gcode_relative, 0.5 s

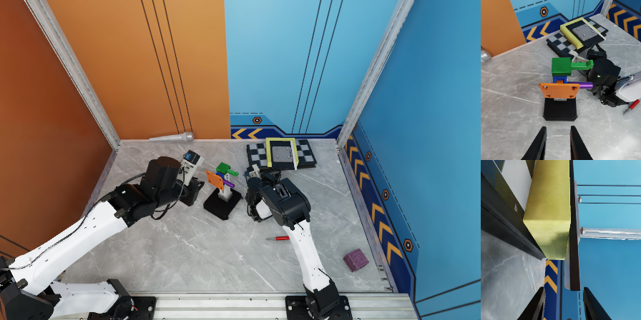R 498 -231 68, 75 -66 -1, 2 1 100, 37. L 302 67 278, 66 -44 -61, -56 -83 0, 24. Camera -126 -66 896, 64 0 -77, 0 -100 0

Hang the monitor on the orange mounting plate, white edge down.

T1 G91 G1 X11.9 Y-11.0 Z0.2 A0.2 B-0.3 C0.1 S31.7
T2 G91 G1 X0.0 Y0.0 Z0.0 A0.0 B0.0 C0.0 S24.4
